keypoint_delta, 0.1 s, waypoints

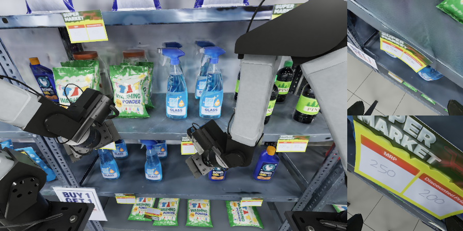R 88 439 422, -19 72 66, 84 -23 49, 92. L -254 329 399, -22 71 67, 85 -20 49, 92. Camera 356, -1 51 86, 100 3 0

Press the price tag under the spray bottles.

R502500500501501500501501500 L500499501500502499500501498
